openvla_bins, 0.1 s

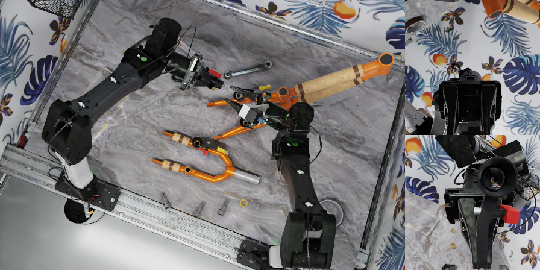R 79 -103 957, -88 -46 11, 41 -85 -33, 33. L 40 -138 984, 91 40 12, 41 -85 -33, 10. Camera 1181, 0 -25 -97

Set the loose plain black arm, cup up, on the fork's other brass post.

125 125 129 128 128 128 87 128 128 128 128 128 128 0
